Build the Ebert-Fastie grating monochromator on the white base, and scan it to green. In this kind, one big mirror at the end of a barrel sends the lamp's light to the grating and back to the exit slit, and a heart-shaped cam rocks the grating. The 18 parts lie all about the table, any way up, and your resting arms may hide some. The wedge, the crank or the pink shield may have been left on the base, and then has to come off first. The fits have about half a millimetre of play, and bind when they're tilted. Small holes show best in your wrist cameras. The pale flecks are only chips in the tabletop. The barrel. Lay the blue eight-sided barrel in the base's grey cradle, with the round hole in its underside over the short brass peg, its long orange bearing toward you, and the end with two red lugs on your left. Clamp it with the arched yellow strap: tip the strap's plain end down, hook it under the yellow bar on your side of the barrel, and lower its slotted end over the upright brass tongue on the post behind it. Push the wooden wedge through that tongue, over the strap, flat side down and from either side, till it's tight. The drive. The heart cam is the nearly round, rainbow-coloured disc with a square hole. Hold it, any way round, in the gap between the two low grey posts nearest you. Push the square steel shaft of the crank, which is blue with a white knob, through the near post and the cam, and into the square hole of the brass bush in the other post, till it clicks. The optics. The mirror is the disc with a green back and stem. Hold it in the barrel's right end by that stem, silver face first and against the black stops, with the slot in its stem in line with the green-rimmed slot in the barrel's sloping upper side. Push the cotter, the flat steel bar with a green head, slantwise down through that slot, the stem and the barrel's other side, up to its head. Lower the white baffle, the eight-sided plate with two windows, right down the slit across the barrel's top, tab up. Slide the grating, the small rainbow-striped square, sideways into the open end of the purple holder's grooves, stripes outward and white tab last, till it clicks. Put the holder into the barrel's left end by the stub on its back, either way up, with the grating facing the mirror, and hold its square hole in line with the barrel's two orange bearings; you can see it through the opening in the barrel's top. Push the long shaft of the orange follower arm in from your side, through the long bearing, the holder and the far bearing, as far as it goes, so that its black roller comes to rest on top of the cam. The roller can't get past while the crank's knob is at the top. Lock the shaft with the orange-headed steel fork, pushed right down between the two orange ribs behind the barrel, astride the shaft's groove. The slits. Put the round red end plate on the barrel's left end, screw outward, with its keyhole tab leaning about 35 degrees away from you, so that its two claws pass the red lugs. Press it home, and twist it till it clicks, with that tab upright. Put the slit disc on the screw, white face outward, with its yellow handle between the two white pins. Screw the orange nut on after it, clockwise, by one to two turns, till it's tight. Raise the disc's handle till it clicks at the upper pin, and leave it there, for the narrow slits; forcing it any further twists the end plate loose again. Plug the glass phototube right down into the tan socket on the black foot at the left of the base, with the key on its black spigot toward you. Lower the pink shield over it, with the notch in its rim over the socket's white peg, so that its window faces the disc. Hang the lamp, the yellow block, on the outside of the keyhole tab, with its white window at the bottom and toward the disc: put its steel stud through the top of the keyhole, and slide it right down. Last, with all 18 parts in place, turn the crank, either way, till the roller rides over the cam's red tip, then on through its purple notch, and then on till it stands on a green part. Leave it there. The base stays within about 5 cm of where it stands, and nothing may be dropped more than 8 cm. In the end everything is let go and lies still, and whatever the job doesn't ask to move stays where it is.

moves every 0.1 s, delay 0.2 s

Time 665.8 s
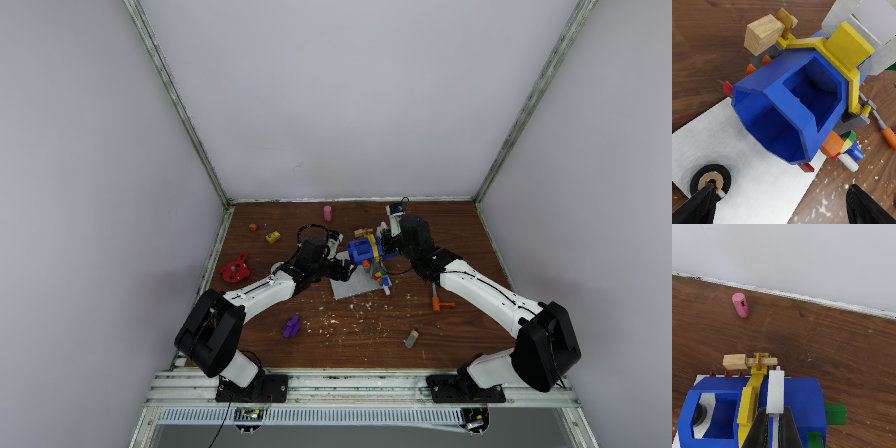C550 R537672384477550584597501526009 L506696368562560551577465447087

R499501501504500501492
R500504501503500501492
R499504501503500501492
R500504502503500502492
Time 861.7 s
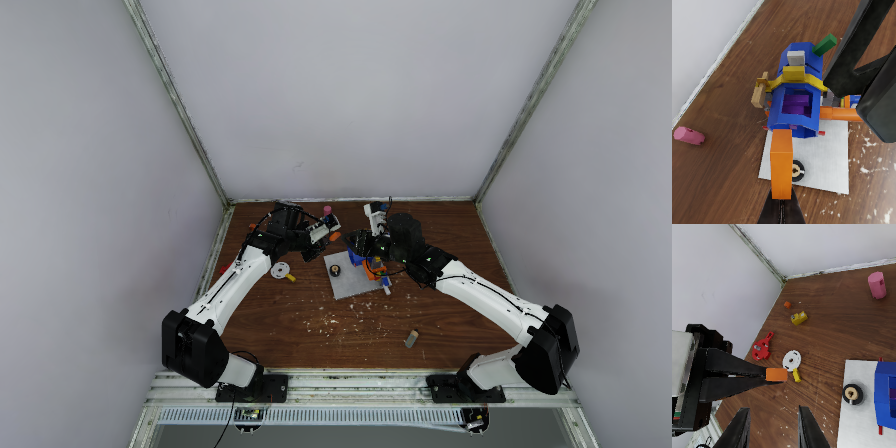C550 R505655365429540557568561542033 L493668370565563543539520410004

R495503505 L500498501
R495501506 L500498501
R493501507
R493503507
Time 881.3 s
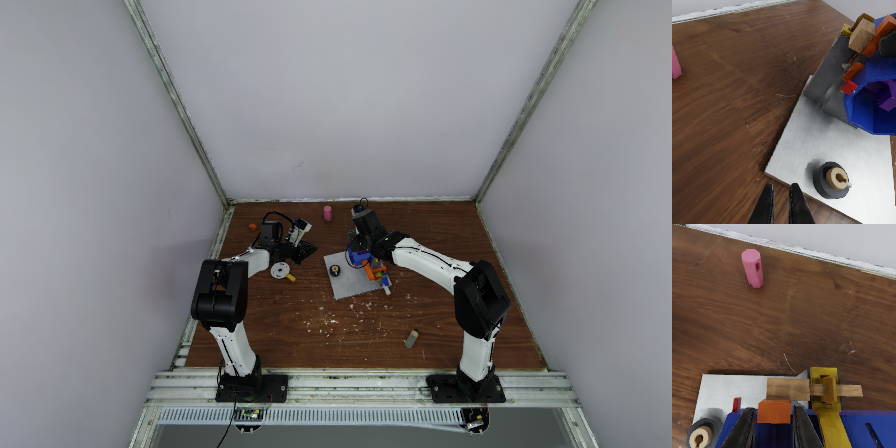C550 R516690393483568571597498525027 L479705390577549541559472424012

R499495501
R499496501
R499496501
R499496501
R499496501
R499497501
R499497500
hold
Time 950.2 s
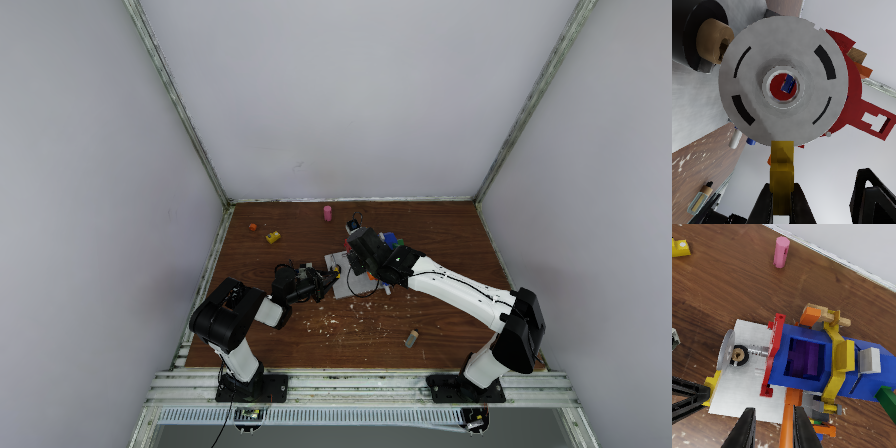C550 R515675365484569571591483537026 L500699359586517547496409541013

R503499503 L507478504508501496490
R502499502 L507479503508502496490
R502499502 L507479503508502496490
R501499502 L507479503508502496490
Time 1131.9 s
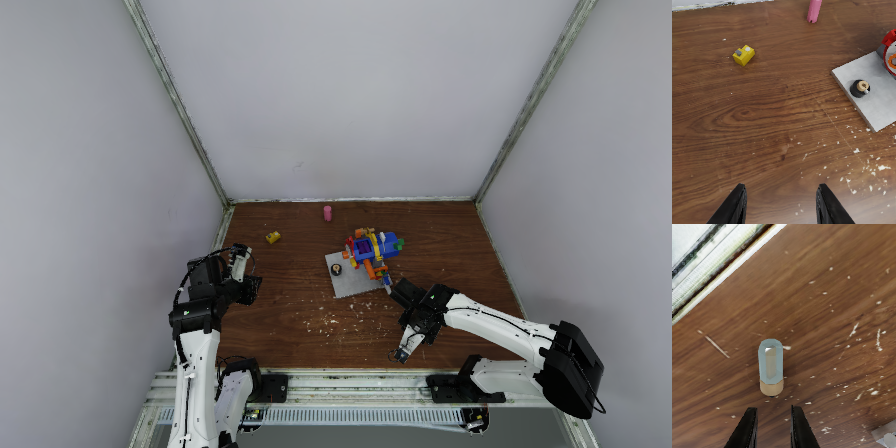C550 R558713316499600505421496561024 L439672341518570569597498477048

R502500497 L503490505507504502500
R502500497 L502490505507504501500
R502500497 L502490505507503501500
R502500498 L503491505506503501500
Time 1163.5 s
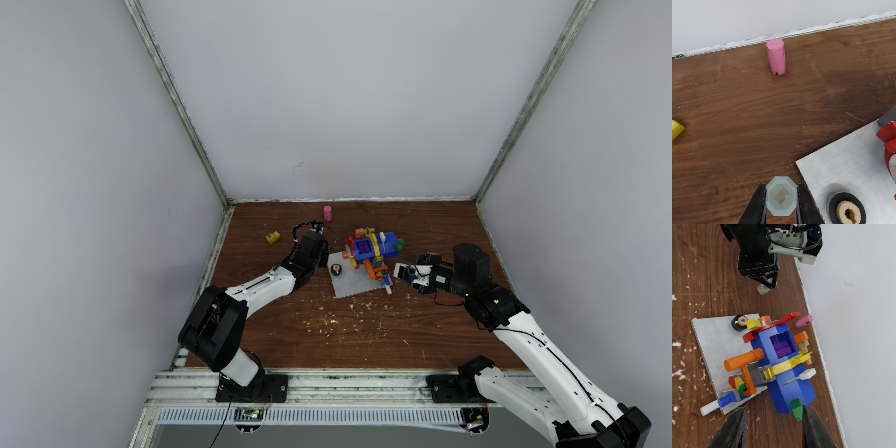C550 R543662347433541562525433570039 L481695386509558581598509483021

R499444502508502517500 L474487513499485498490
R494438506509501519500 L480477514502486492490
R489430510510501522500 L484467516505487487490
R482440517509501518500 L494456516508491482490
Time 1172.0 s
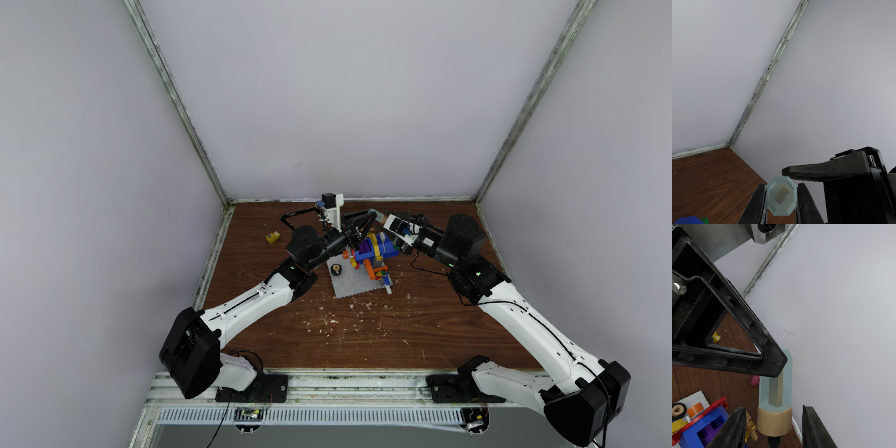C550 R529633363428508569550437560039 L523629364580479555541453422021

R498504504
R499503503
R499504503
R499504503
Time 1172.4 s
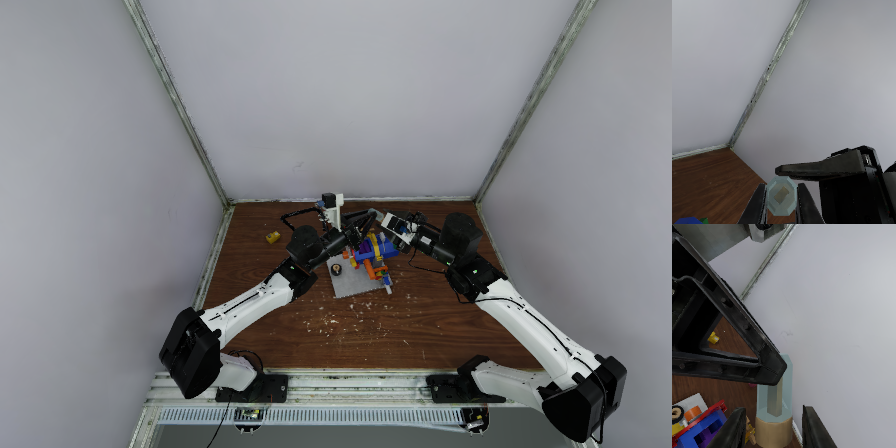C550 R528633364428508569550437559039 L523629364580478555541453422021

R499504503
R499504503
R499504503
R499504503
R499504503
R499503502
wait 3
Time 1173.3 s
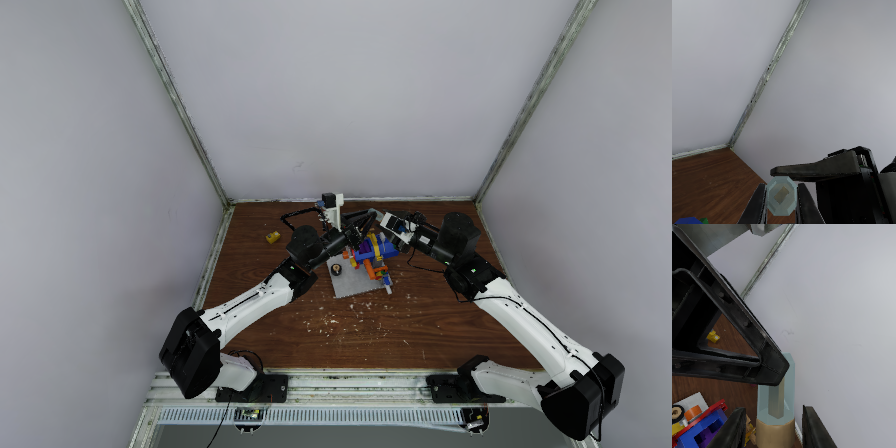C550 R528634365428509569550437560039 L523629364580478555541453422021

R500500500500500500471
R500500500500500500471
R500500500500500500485
R500500499500499500489
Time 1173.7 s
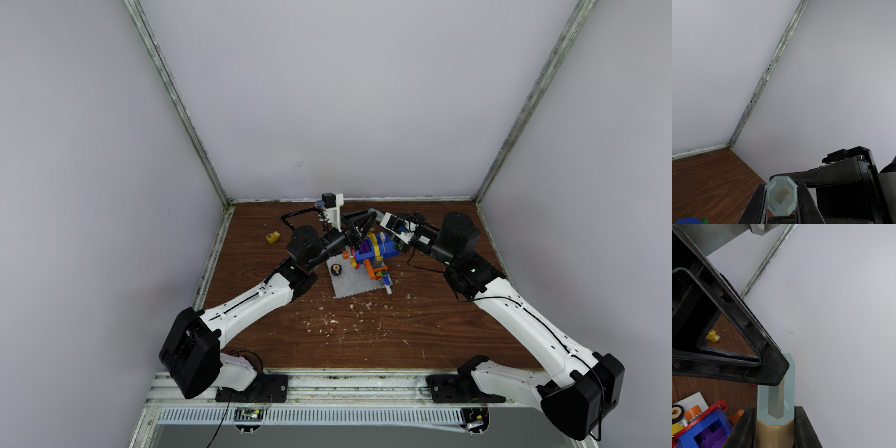C550 R528634365428509569550437560024 L523629364580478555541453422021

R500500500500499500489
R500500500500499500489
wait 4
L500500500500501500514
L500500500500500500509
L500500499500501501506
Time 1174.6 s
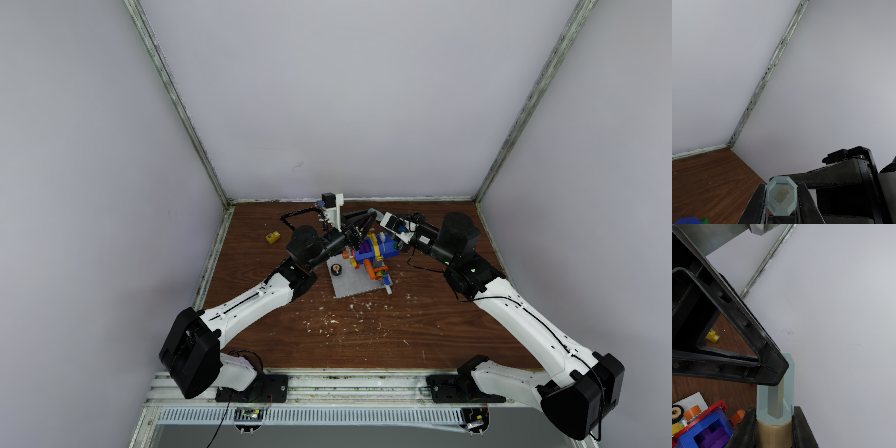C550 R528634365428509569550437560023 L523629364580478555541453422022

R500499498 L501502499
R500498498 L500503500
R501498498 L501504499
R501498499 L501504499
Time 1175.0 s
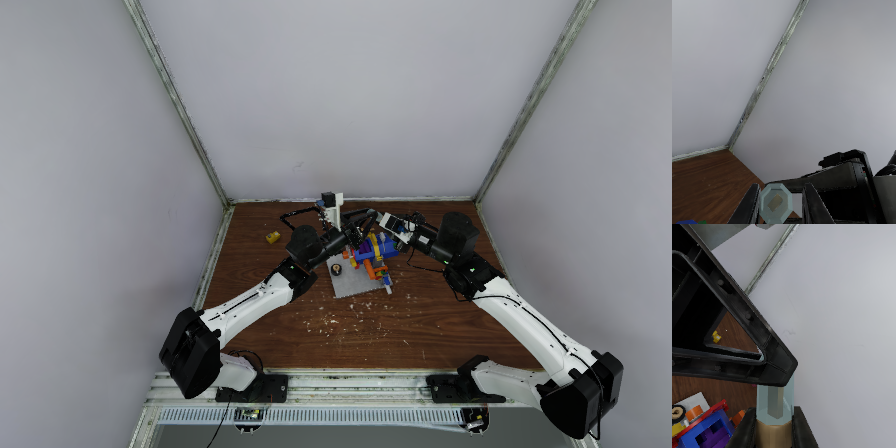C550 R527635365428509568549437561023 L523628363580478555541453421030

R501498499 L501504499
R501498499 L501504499
R501498499 L501504499
R501498499 L501504499
R501498498 L501503499
R501498498 L501503499
R501498499 L501503499
R501498499 L501503500
R501498499 L501503500
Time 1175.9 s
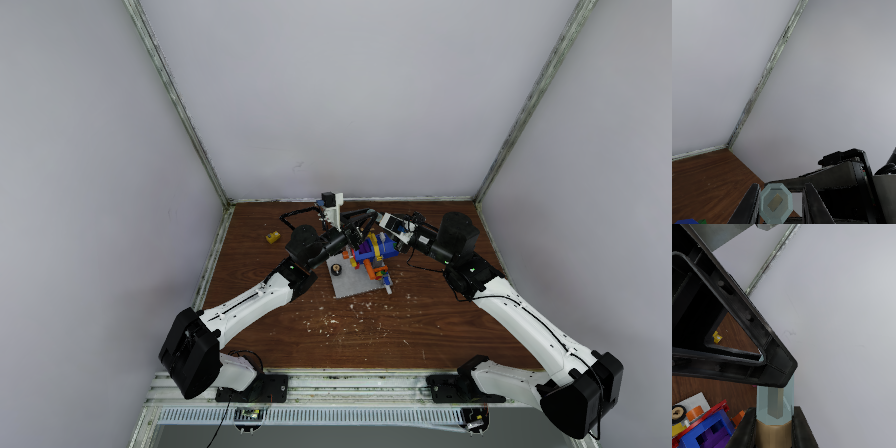C550 R527635365427509568549437561023 L523628363581478555540453421030

R501498499 L501503500
R501498499 L501503500
R501498499 L501502500
R501499499 L501503500
R502498500 L501503500
R502498500 L501502500
R501494485498497501490 L495504496
R500490470495492502490 L489506492
R501487460493489502490 L485507490
R497489453491486502490 L482512491
R493494449490484502490 L481517495498497501500
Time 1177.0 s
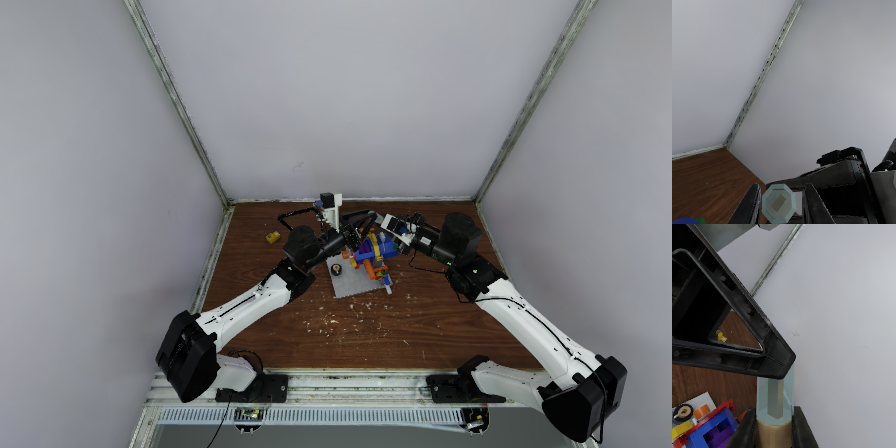C550 R527634361425511566547439564023 L522627361582477552538454420030

R490496451490483502490 L481523501496495501500
R489496449490482503490 L477529498493496502500
R488499450489482502490 L474531489491499502500
R489505453488483501490 L471529484491501502500
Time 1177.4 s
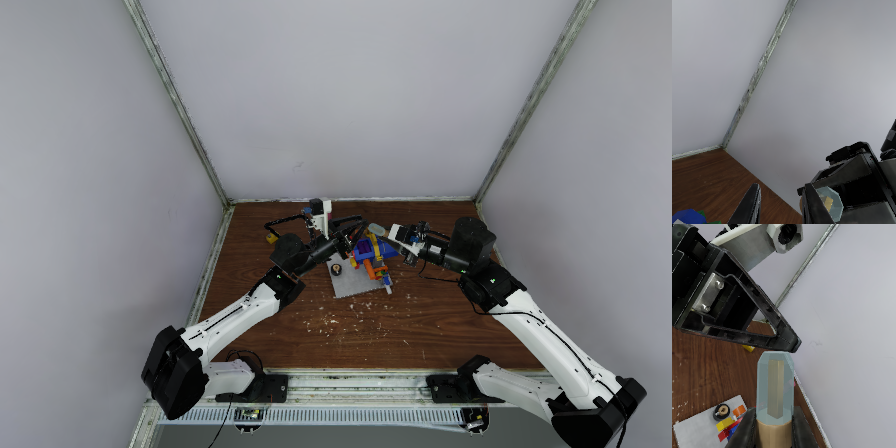C550 R526631349417514554539446574023 L516627356582476551537455419030

R491508453487483500490 L476534480488504503500
R492508454487484500490 L485542479485506504500
R493508453487484500490 L490553479481508505500
R493509453487484500490 L493557478480509506500
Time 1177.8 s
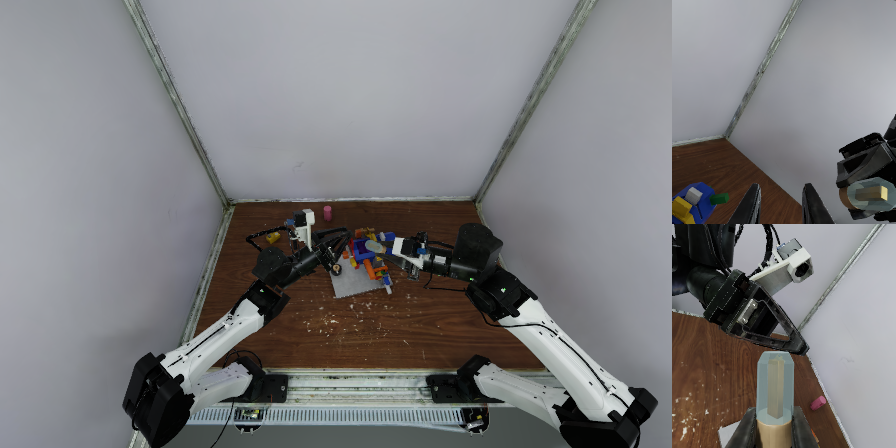C550 R523630335409516538528454584023 L506631349583478551536451421030

R494511455487484499490 L494555477481510506500
R494514456486484499490 L495553474482511506500
R496514468488489498490 L497541483486508505500
R493520470489490497490 L497537479490509505500
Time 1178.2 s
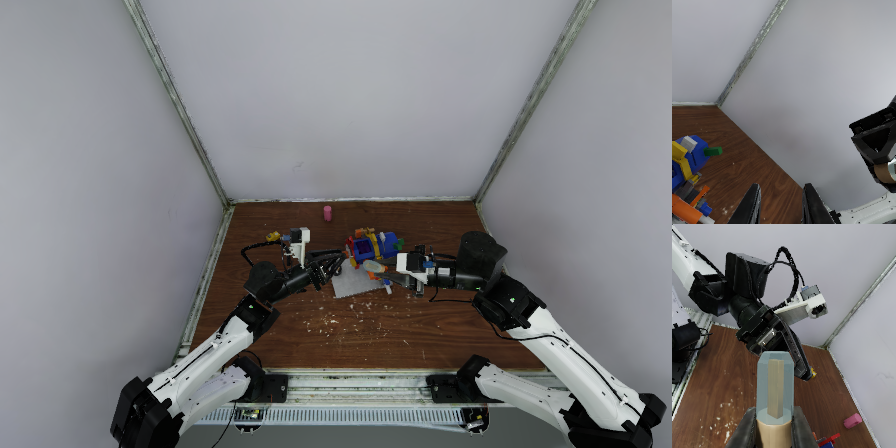C550 R520630322404517522514462591023 L503643340588488545530441425030

R490526470488490497490 L497534473494511505500
R488529470488489496490 L496535469495513505500
R493522481491493497490 L496524469503513505500
R497512490495497499490 L496514470510513505500
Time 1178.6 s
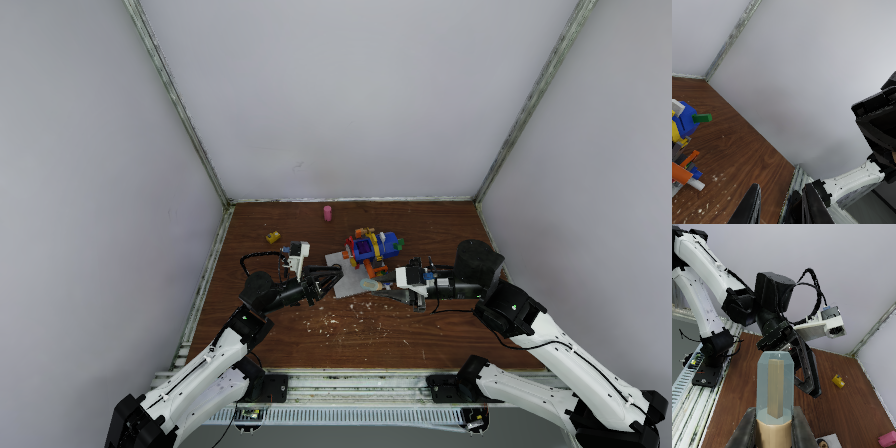C550 R518633312402519509503470595023 L501650332593493536524437426030

R499509496497499499490 L496505473516511504500
R499509496 L496500476520510503500
R499508497 L497498481522508503500
R500508497 L497496485524506502500
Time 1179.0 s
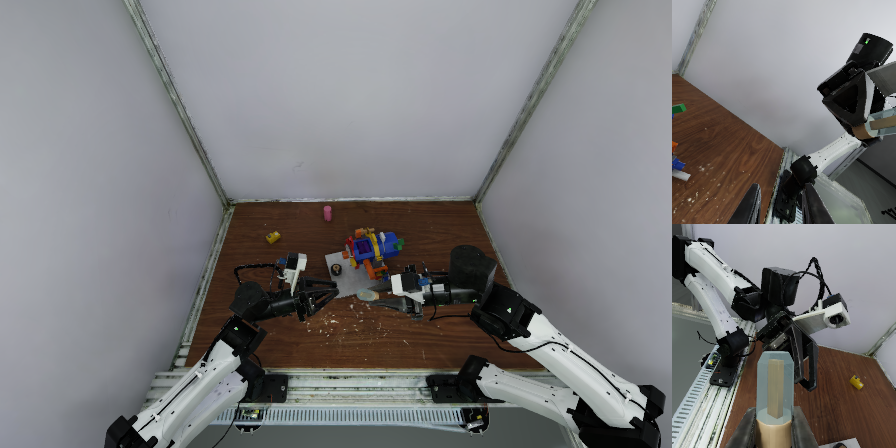C550 R517635310402520505500475597023 L499649321597491522514447416030

R500508497 L497491486526504501500
R500508497 L497485486528503499500
R500508497 L497481487529502498500
R500508497 L496478489529501497500
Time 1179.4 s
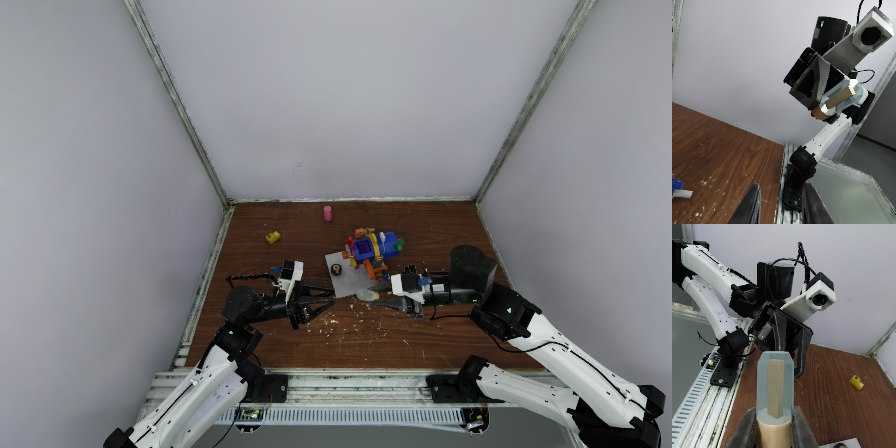C550 R517635310402520505500475597023 L497646315599488511507468406030

R499508497 L496476490530500496500
R499505498 L496475489530499496500
R500503499 L498476489530498496500
L500478490528498496500
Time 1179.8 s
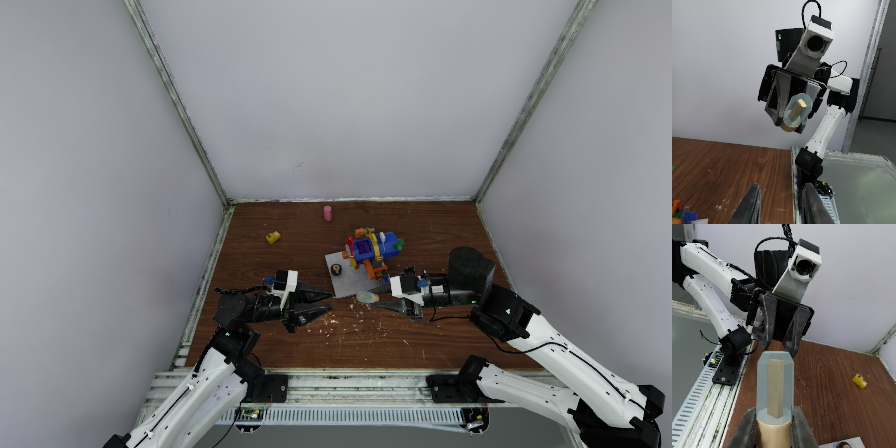C550 R516637309402521504499476597023 L496640311599483504503494400030

L501485495521497497500
L507492499513498498500
L511496503506498499500
L513497506503497499500
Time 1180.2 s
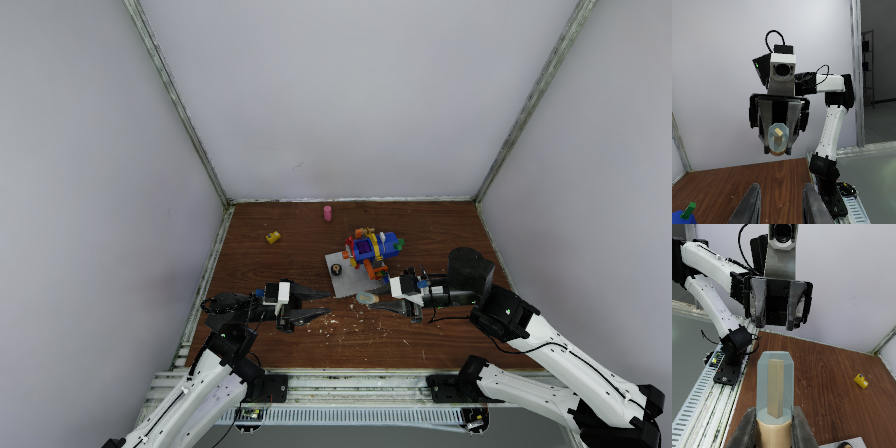C550 R516637309402521504499476597023 L496634307598479499503519402030

L513499511500495500500
L513502514498494500500
L513503514497494501500
L513504514497494501500
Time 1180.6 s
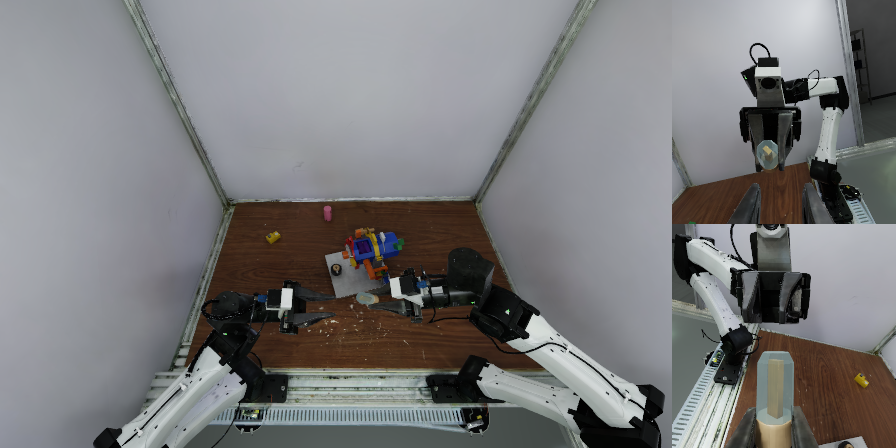C550 R517637309402521504499476597023 L498632305597478494500525403030

L511504514497494501500
L508504513497494501500
L506505513497495501500
L505504512497495501500
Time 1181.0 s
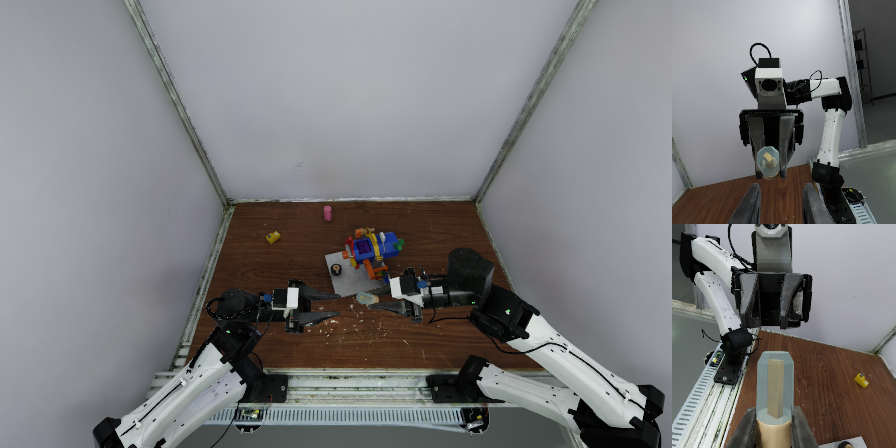C550 R517637309402521504499476597023 L501631305597477495501525403030

L505504511497496501500
L505504511497496501500
L505504510497496502500
L505504510497496501500
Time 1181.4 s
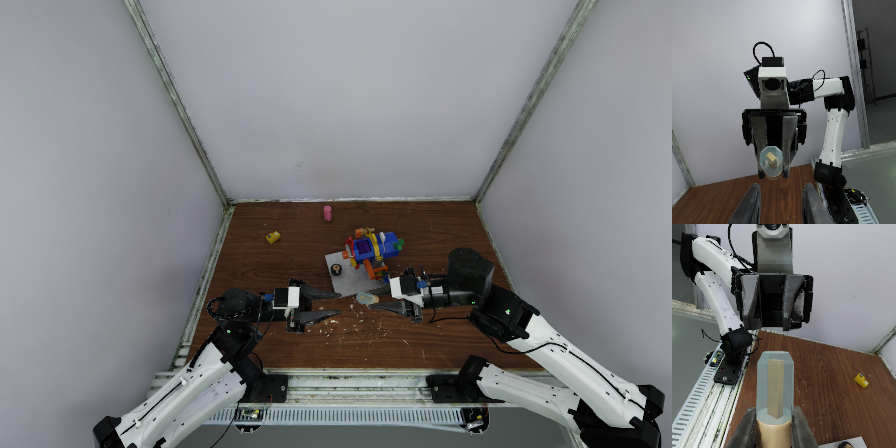C550 R517637309402521504499476597023 L501631305597477496502525403030

L504504510498496501500
L504505510497496501500
L504505510497497501500
L504505510497497501500
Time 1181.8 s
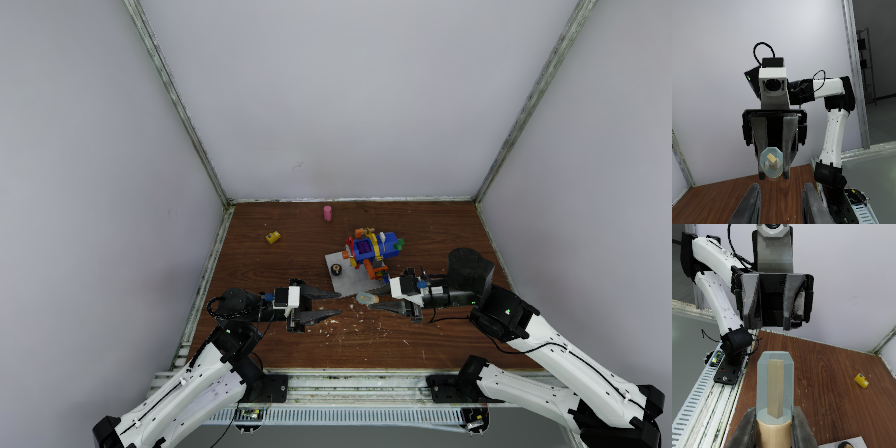C550 R517637309402521504499476597023 L501631306597478497502525403030

L504506510497497501500
L504505510498497501500
L504505510498497501500
L504505509498497501500
L504505509498497501500
L504505509498497501500
L504505509498497501500
L504505509498497501500
L504505509498497501500
L504505509498497501500
L504505510498497501500
L503504509498497501500
L502503507498497501500
L501501504
L501501504
L501501504
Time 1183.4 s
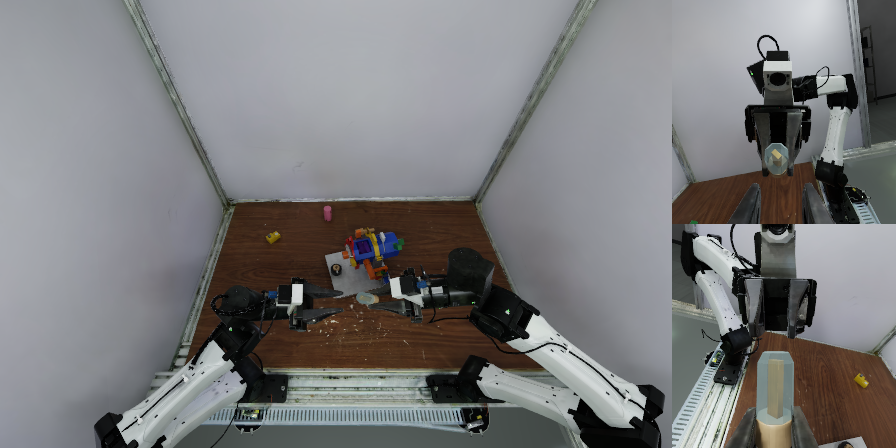C550 R517637309402521504499476597023 L502632307598479498503524403030

L500501503
L500500503
L500500503
L500500503
L500500502
L501500502
L500500502
hold
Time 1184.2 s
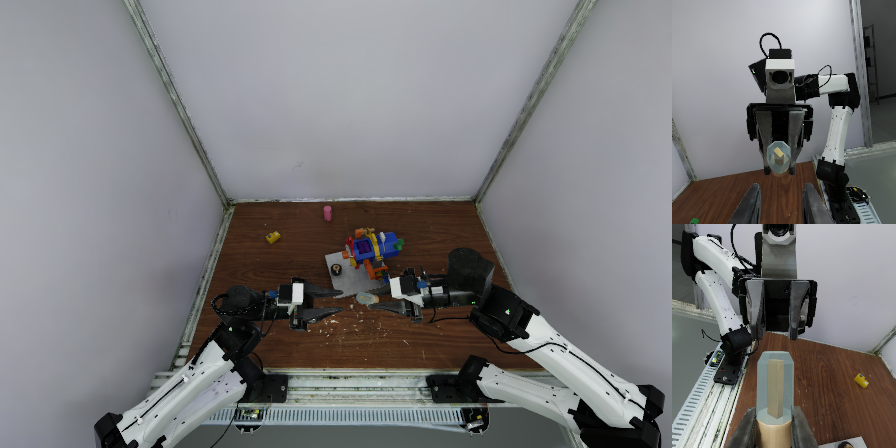C550 R517637309402521504499476597023 L502632307598479499504523403030

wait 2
L505500502499499495508
L510501502499499490508
L515503502498499486505
L516506504496499485500
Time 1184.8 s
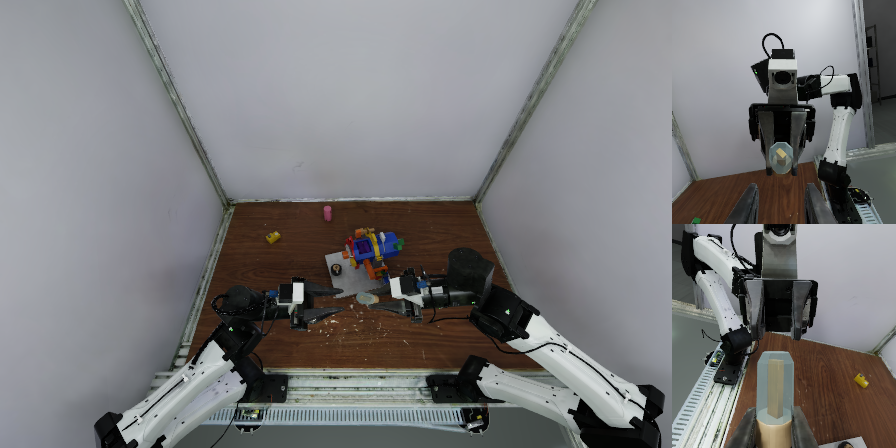C550 R517637309402521504499476597023 L503632307597477499505523403035

L512499505497498487500
L507491503500497489500
L504487501501498492500
L504490499501499495500
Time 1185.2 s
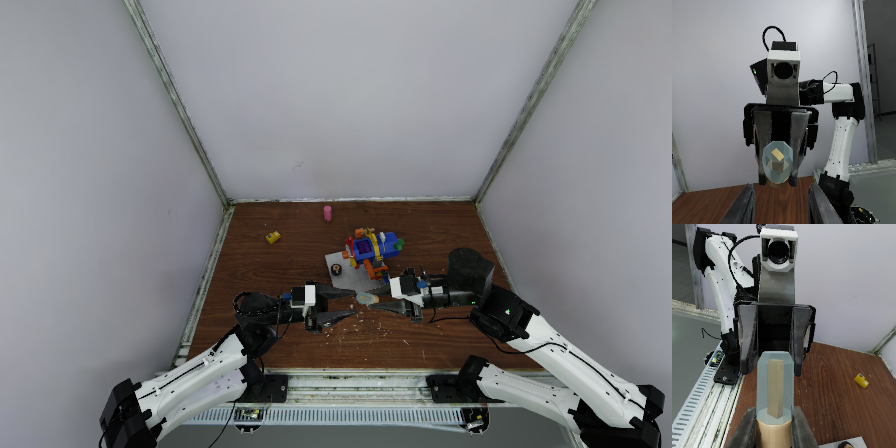C550 R517637309402521504499476597023 L509635308595469500506519402037

L504493500500499496500
L505492499501499497500
L507493500
L506492500
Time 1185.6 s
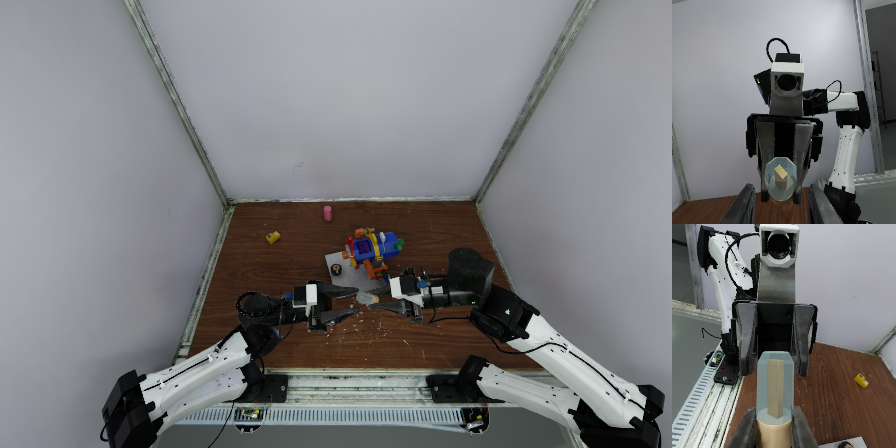C550 R517637309402521504499476597023 L511633308594465501508519402037

L503494500
L501496500
hold
L500498499
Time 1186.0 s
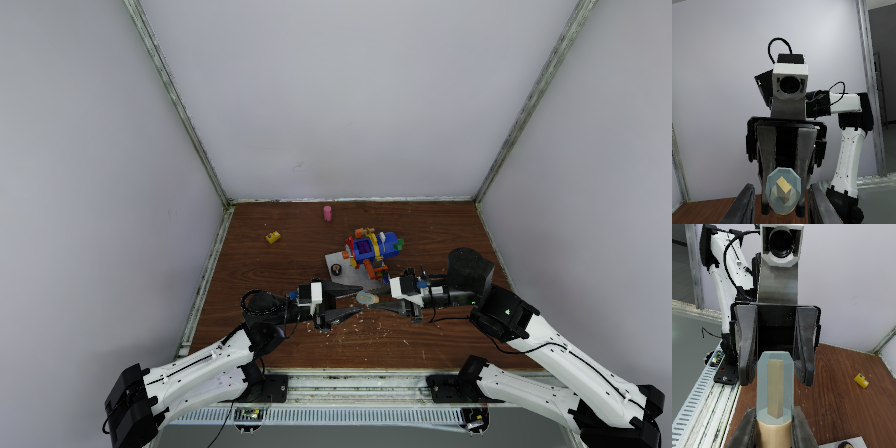C550 R517637309402521504499476597023 L513632309594465502509519402037

L500498498
L500498498
L500498498
L500498498
L500498498
L500498499
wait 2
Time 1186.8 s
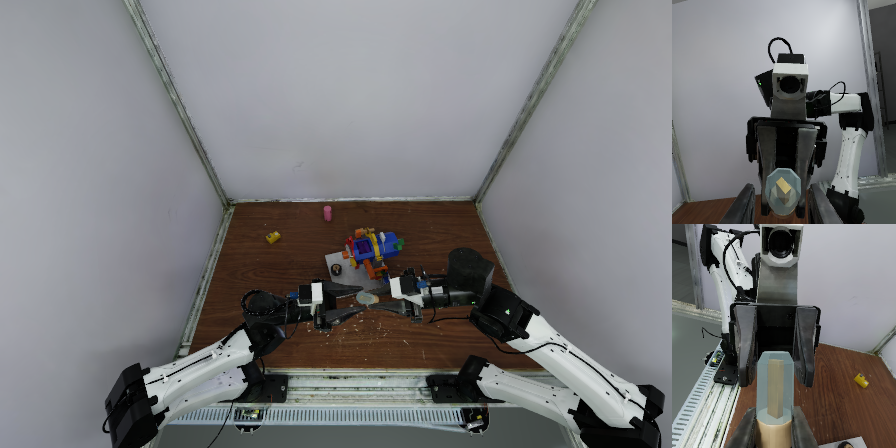C550 R517637309402521504499476597023 L513632309594465502509519402037

L500498499
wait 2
L500499500500500499472
L499499500500500499472
L500499500500500499485
L500499500500500499489
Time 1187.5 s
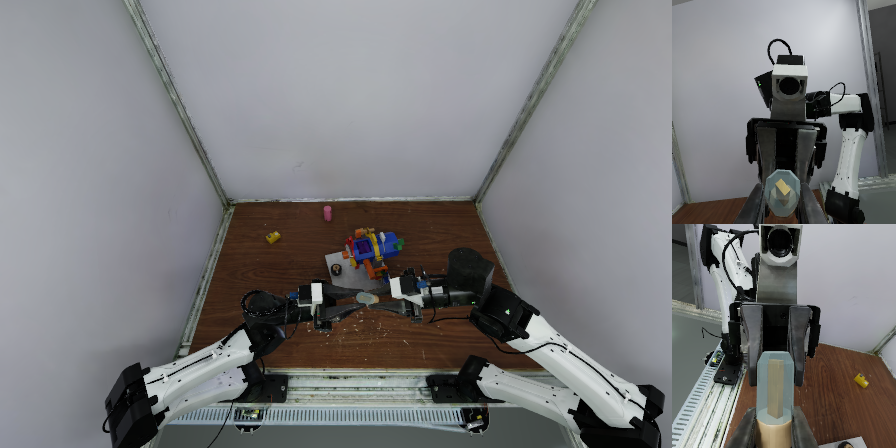C550 R517637309402521504499476597023 L513632309593464502509519402023

L499499500500500499489
L499499500500500499489
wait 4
R500500500500500500514
R500500500500500500509
R500500500500500500506
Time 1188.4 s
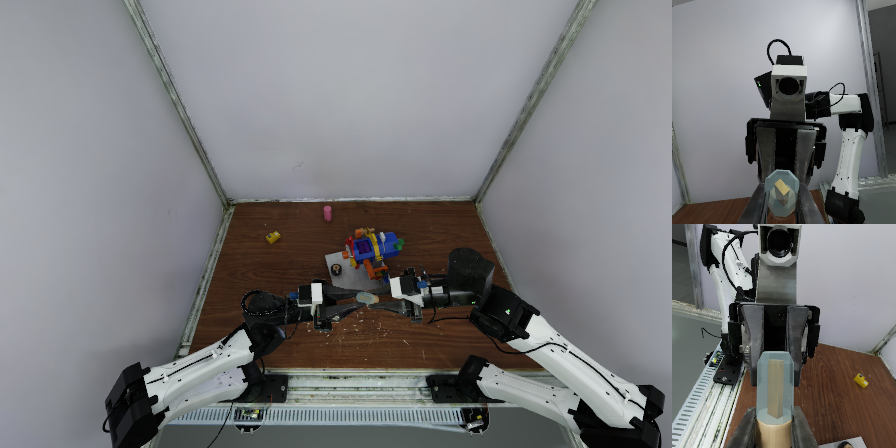C550 R517637309402521504499476597024 L513632309593464501509519402021

hold
L501503501
L501503501
L501503501
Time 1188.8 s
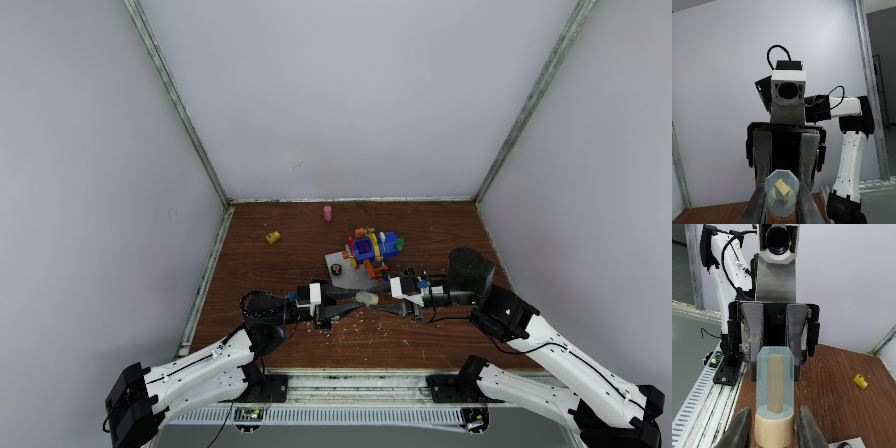C550 R516637309402521504499476597032 L513631308593463501509520402021

L501503501
L501503501
L501503501
L501503500
L500503500
L500503500
L500503500
L500503500
L500503500
L500503500
L500503500
L500502500
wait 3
R507499500 L496487504500500499490
R515498499 L491474508499500498490
R518497498 L489466509
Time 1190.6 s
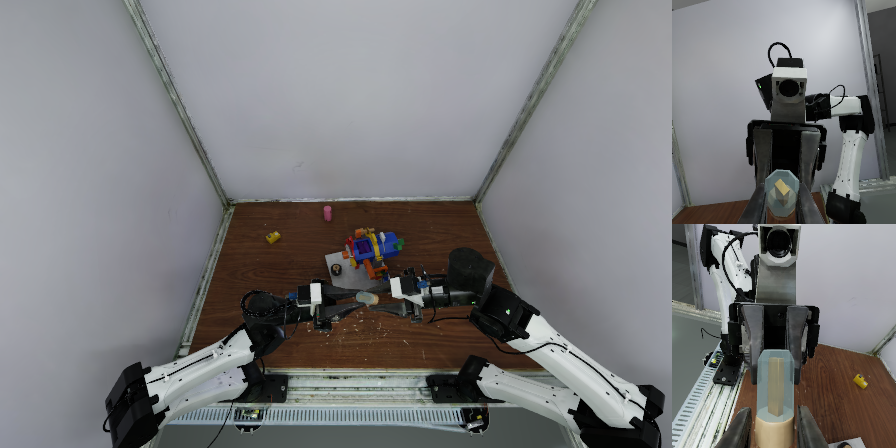C550 R517637309402521504499476597032 L513632309593463501509519402021

R521495496 L484455506501500495490
R521496492500496499500 L481451504502499494490
R519495494500496500500 L484458502501500496490
R517491498497500500500 L484460501501500496490
